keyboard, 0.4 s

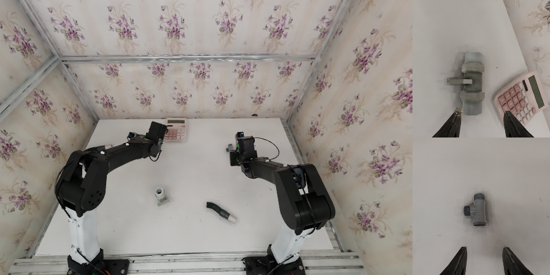R 154 732 507, -8 71 70, 99 0 11, 43. L -256 715 561, -28 70 65, 38 -54 75, 50. Camera 791, 1 77 64, 100 -1 0

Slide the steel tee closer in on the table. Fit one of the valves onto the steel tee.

R> d1 x1 L> x1
